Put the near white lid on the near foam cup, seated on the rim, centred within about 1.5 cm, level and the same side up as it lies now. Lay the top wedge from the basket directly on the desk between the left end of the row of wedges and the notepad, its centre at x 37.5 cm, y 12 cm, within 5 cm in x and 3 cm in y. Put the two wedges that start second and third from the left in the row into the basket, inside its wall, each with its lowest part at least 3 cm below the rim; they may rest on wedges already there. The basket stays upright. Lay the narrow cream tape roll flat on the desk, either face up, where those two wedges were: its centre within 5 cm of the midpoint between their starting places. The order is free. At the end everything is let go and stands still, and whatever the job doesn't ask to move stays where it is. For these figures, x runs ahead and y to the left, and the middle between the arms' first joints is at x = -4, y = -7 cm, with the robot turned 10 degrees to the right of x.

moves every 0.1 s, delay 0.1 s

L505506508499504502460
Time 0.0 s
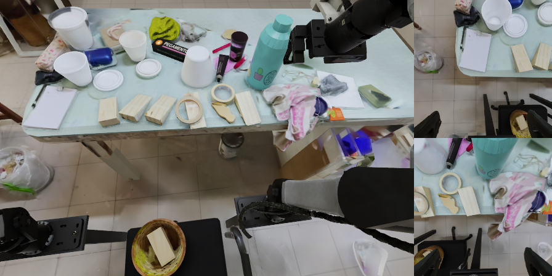C563 R558572336494590544599502511094 L382571317496589546599497513094

L510512516499509503460
L515520526498514505461
L517524532498517507482
L514520531499516507490
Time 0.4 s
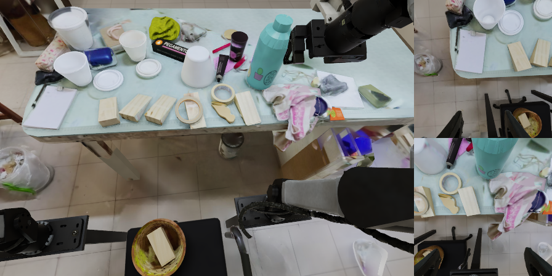C563 R558572336494590544599502511094 L386577322500590543600499502037

L513518532500516508500
L513518533500517508500
L513517530500516508500
L514521531499517508500
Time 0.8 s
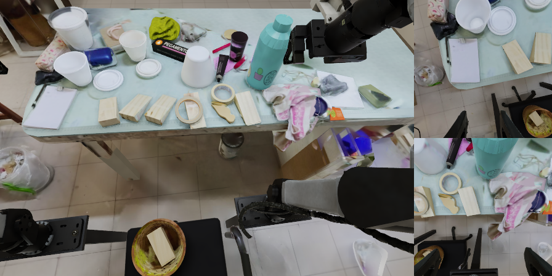C563 R558572336494590544599502511094 L391583332501591541599505485036

L515521532499518508500
L514519529500517507500
L515520531500517508500
L516519533500518508500
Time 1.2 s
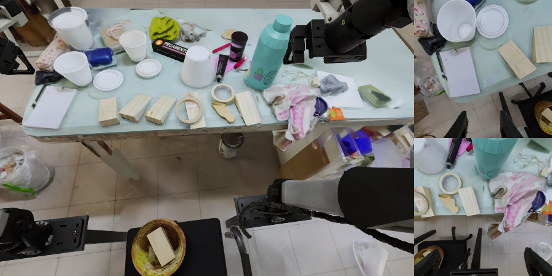C563 R558572336494590544599502511094 L396590339502592538595510471036

L516517530500517507500
L516517533500518507500
L516514535502519508500
L516510533502517507500
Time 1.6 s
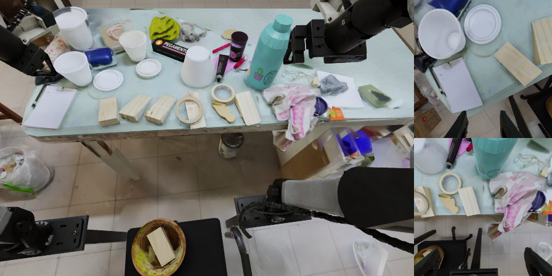C563 R558572336494590544599502511094 L401598348503594534588514454036

L517513533502518507500
L518515534501519507500
L516513531501518507500
L516518531500519507500
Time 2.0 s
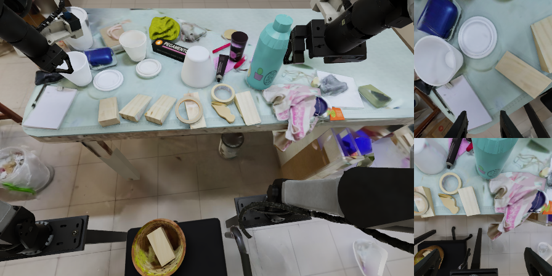C563 R558572336494590544599502511094 L406605359502595532576519438036

L516521529499520508500
L514517525500517507500
L513523523499519507500
L512527520499520507500
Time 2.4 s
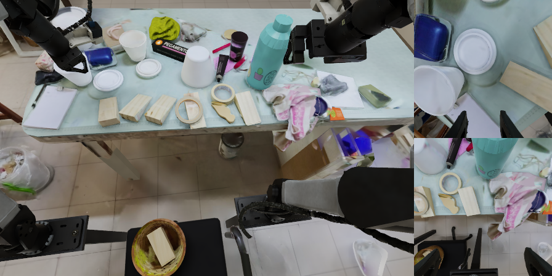C563 R558572336494590544599502511094 L411613366502596529563522425036

L510522518500518506500
L509524515500517506500
L507521512500516506500
L506520511500515505500
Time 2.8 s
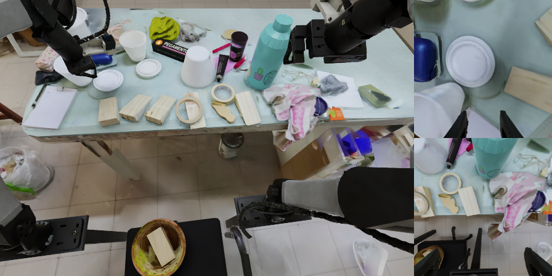C563 R558572336494590544599502511094 L413620370501596527551523417036

L505521509499513505500
L505517507499510504500
L504515504499509503500
L504513503499508502500
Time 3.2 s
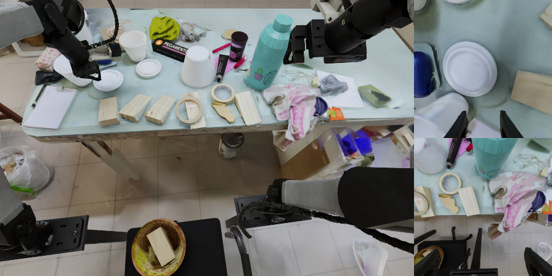C563 R558572336494590544599502511094 L413625372500596527539525411036

L503514502499507502500
L503517500498506502500
L503520498497506502500
L503520498497506502500
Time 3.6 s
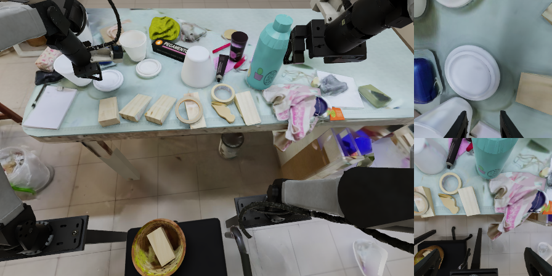C563 R558572336494590544599502511094 L414627373500596528535526410036

L503517498497505502500
L503513498497504502500
L503511498497503501500
L503509497497502501500
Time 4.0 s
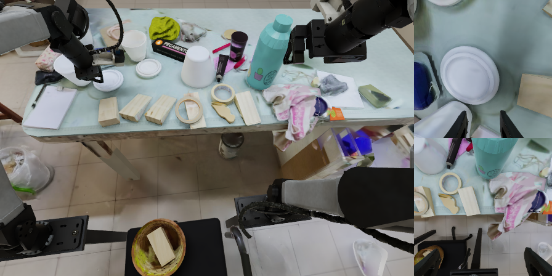C563 R558572336494590544599502511094 L414629373500596528532526409036

L503509497498502501500
L503508497
L503508497498502500500
L503507497
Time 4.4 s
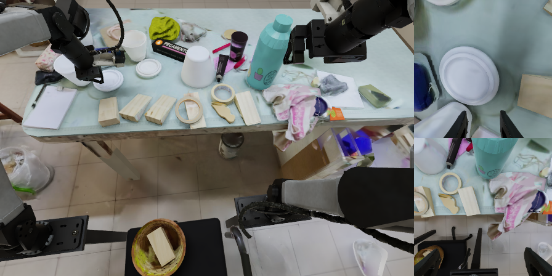C563 R558572336494590544599502511094 L414630373500596528531526409036

L503507497
L503507497497501500500
L503507497497501500500
L503506497
L503506497
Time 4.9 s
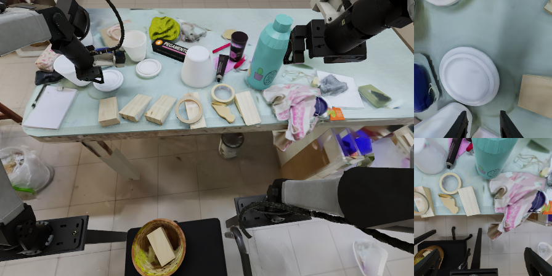C563 R558572336494590544599502511094 L414630374500596528531526409036

L503505497
L503505497
L503505497
L503505497
L502504497
L502503497
L502503497
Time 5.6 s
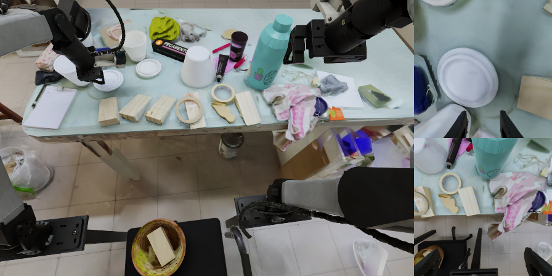C563 R558572336494590544599502511094 L414631373500596527531526408036

L502503497
L502503497
L502503497
L501503497
L501503498
L501502498
hold
L503510500
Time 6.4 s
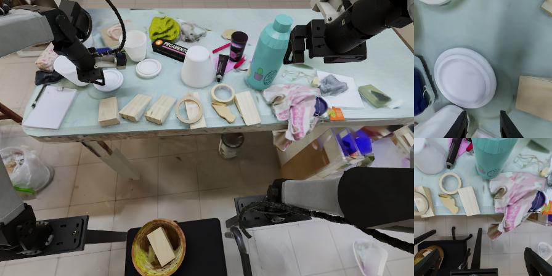C563 R558572336494590544599502511094 L414631373500597526531525408036

L504519500
L504519500
L503523500
L502520503
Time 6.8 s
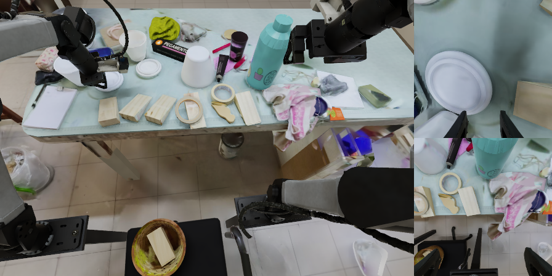C563 R558572336494590544599502511094 L415636372500597524530523407036

L502519504
L502516504
L502514503
L502512503
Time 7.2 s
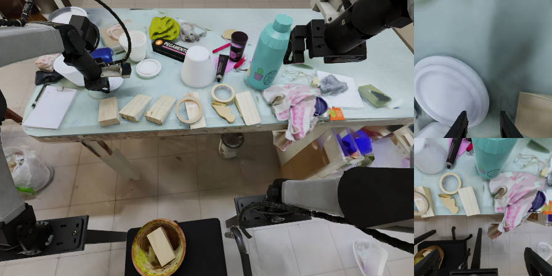C563 R558572336494590544599502511094 L415641372500597524530523407036

L501512503
L501512502
L501513501
L501512501
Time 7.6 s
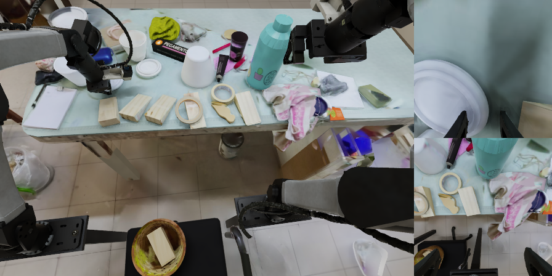C563 R558572336494590544599502511094 L415643373500597525530524408036

L501512501
L500512499
L500512498
L500512497
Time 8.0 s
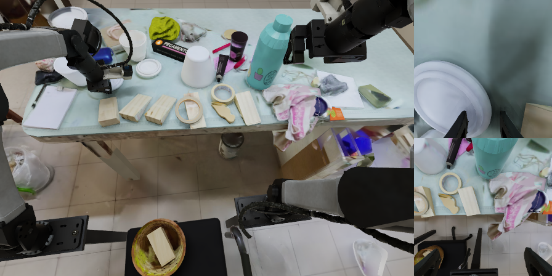C563 R558572336494590544599502511094 L416643373500596526530525408036

L500512497
L500512497
L500512497
L500512497
L500513497499500500495
L500513497499500500495
L500514497499500500493
L499514497498500500493
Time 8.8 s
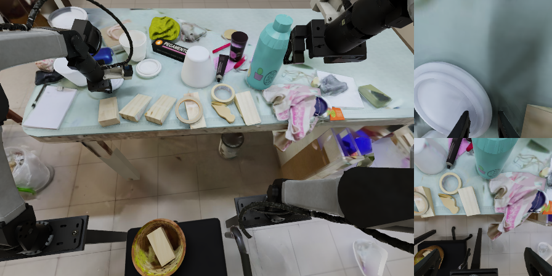C563 R558572336494590544599502511094 L416643374500596527530526408030

L499514496498500500493
L499515496498499500493
L499515496498499500493
L499515495498499500493
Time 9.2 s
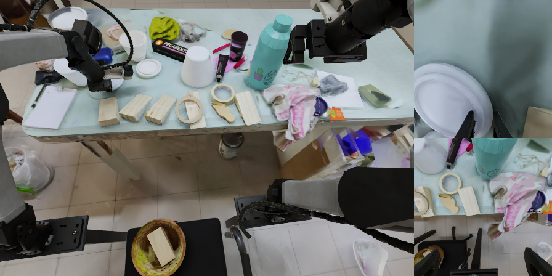C563 R558572336494590544599502511094 L416644374500596528530527408021

L499516494497500500493
L499516494497500500493
L499517493496500500495
L499518493496500500495
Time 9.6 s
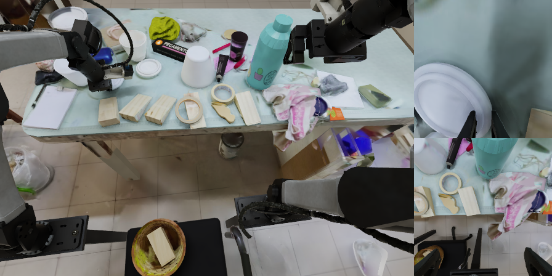C563 R558572336494590544599502511094 L416644375500596529530527409018

L499518493496500500506
L499519493496499500500
L502507493496499500500
L505496493496500500500
L511474493496500500500
L516453494497499500500
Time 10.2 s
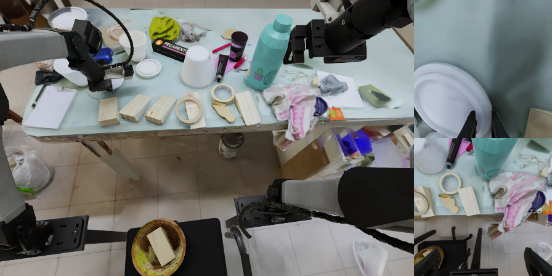C563 R558572336494590544599502511094 L416643374500596527529526408018

L515434497
L509424496
L493423493498497501500
L479425490497497501500
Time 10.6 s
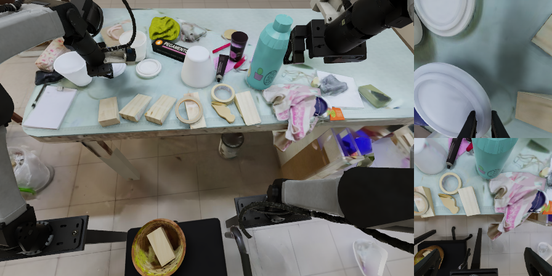C563 R558572336494590544599502511093 L422625376501596529528527408018

L465452486495498501500
L452482485493498502500
L445505484491498502500
L459505489493500501500
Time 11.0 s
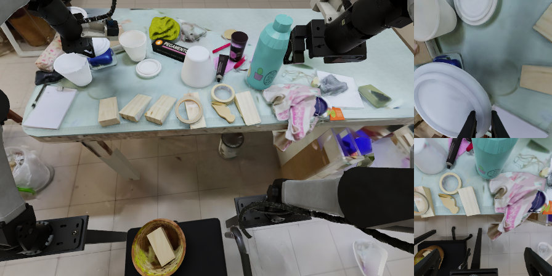C563 R558572336494590544599502511093 L413608376500596530530528409018

L466500493497501499500
L472497496499502498500
L474497498500502498500
L474497498
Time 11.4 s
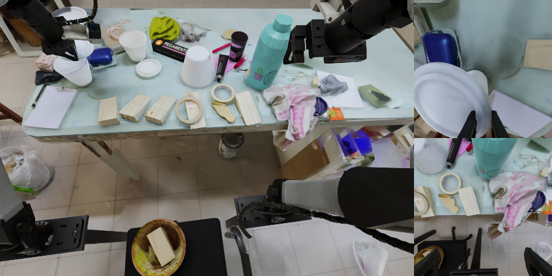C563 R558572336494590544599502511093 L401609374498597525530525408018

L477498498
L486498498
L490500498
L492501498
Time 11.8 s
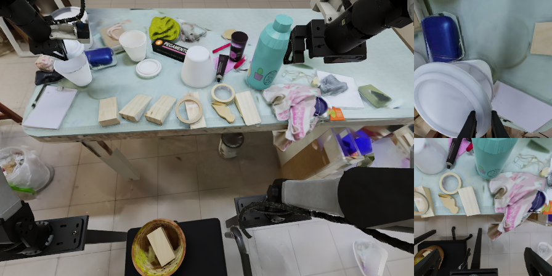C563 R558572336494590544599502511093 L395610374498597525530525408018

L491503498
L489501500
L489500501
L489499502503500498500
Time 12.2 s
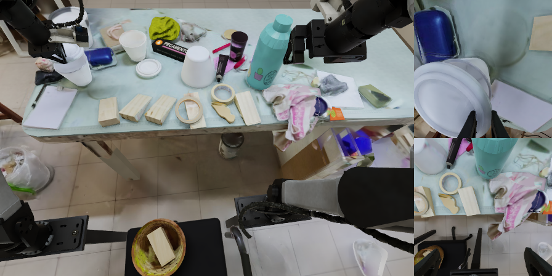C563 R558572336494590544599502511093 L393612373498597523529523407018

L491498502503500498500
L494495502503500498500
L496492502503500498500
L497492501503500498500
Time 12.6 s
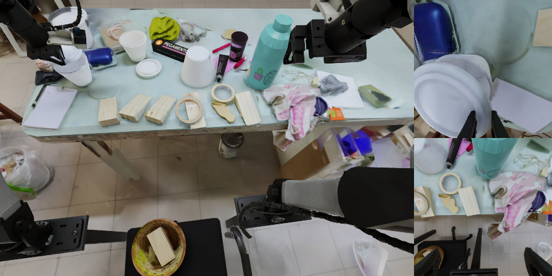C563 R558572336494590544599502511093 L391614373498597523529522407018

L497492501503500498500
L497492501503500498500
L497492501503499498500
L497492501502499498500
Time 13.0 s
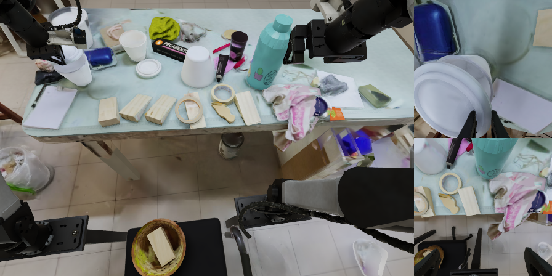C563 R558572336494590544599502511093 L391614373499597523529523407018

L497492500502499498500
L497492500502499498500
L497492500502499498500
L497492500502499498500
L497492500502499498500
L497492500
L498493500
L500493501
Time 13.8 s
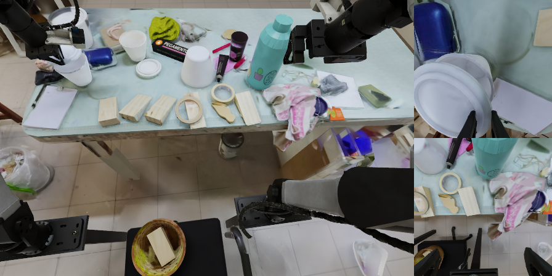C563 R558572336494590544599502511093 L390614373500597523530522407018

L501493501
L501493501
L501493500
L501494500
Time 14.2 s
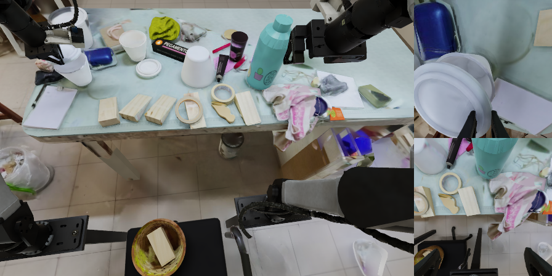C563 R558572336494590544599502511093 L390613374500597524530523407018

L501494500
L500494500
L500494500
L501494500
L501495500
L500495500
L502503500
L503509500
L504513501
L504509502
L503505504504500501500
L503504503504500501500
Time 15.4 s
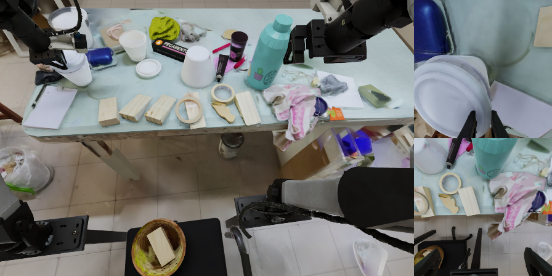C563 R558572336494590544599502511093 L391618373501597522530521407018

L503504502503500501500
L503502503503500501500
L503502503504500501500
L503504502
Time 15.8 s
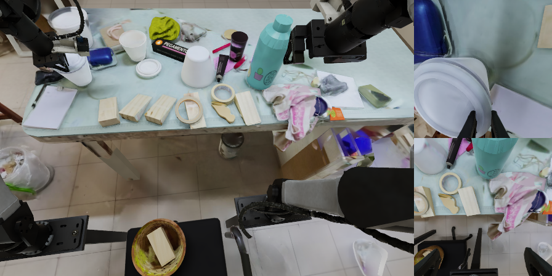C563 R558572336494590544599502511093 L391621373500597523530522407018

L503502501
L503500500
L503499499
L503498498
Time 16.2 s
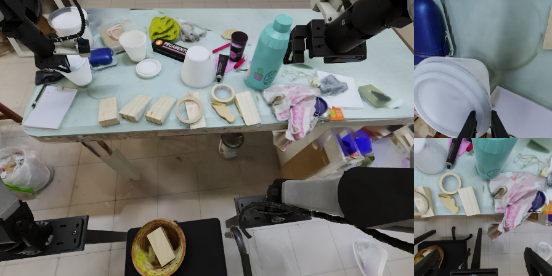C563 R558572336494590544599502511093 L390622374500597525530524408018

L503498498
L502498498
L502498499
L502498499
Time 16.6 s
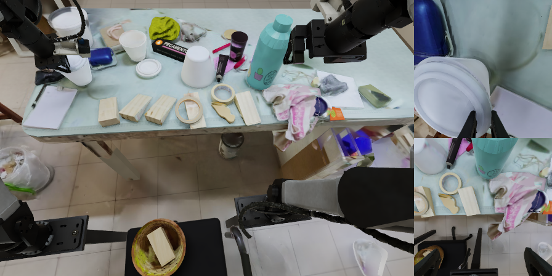C563 R558572336494590544599502511093 L390622374500597525530524408018

L502498499
L502498499
L502498499
L502498499
L502498499
L502499500
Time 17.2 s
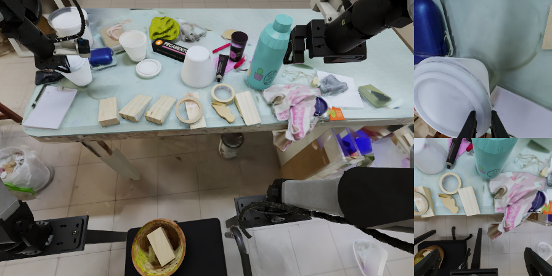C563 R558572336494590544599502511093 L391622374500597525530524408018

hold
hold
hold
hold
